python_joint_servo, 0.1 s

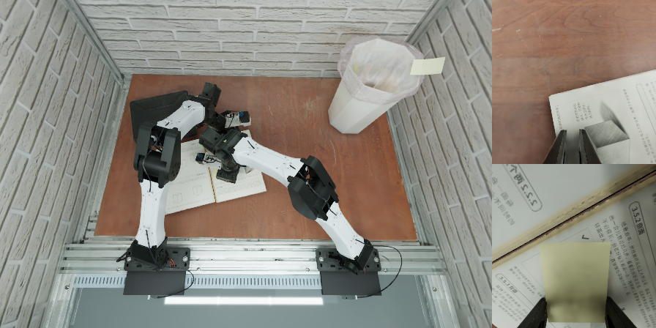R joints 54 138 118 -65 0 -23, 290 86 26, 3 7 -100, 97 -24 1, 50. L joints -17 138 107 -45 38 70, 454 58 25, -1 -65 -76, -100 2 -1, 15. Camera -12 37 844, 38 -1 -92, 0 -100 2
right.servo_j([0.938, 2.414, 2.052, -1.134, -0.008, -0.400])
right.gripper.move(0.050)
left.servo_j([-0.288, 2.417, 1.866, -0.788, 0.670, 1.226])
left.gripper.move(0.015)

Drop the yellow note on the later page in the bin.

right.servo_j([0.933, 2.286, 1.999, -1.167, -0.022, -0.414])
right.gripper.move(0.044)
left.servo_j([-0.294, 2.429, 1.862, -0.794, 0.649, 1.224])
left.gripper.move(0.014)
